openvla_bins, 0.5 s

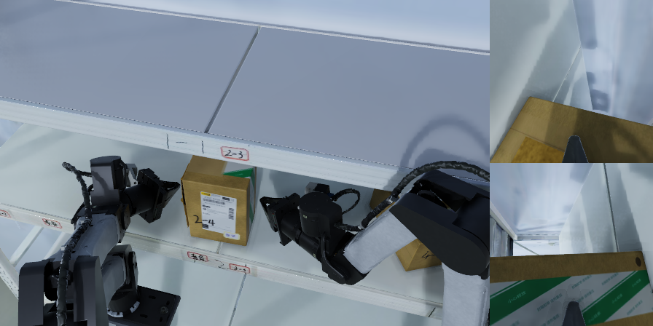R 44 83 930, -56 -39 73, 22 78 58, 0. L -156 52 966, 59 -21 78, 29 -84 -45, 0. Camera 828, 0 -71 -71

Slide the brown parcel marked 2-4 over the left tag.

127 141 143 121 134 125 0 129 142 141 115 126 135 0
